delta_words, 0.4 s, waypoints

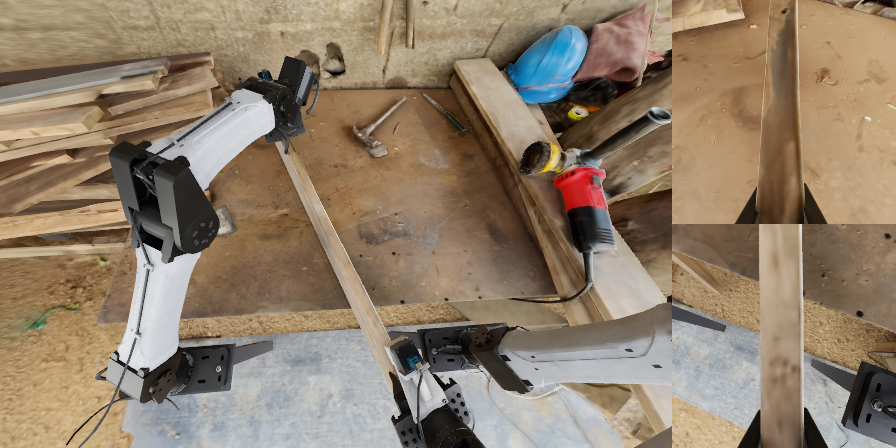R 122 447 -73, -22 87 45, 90 1 43, 22. L -148 441 505, -31 72 62, 90 2 43, 23. Camera 563, 2 90 43, 100 -3 0

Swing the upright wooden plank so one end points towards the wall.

R right 2 down 3 away 3 tipaway 2 close 22 L right 3 down 6 away 2 tipaway 1 close 23
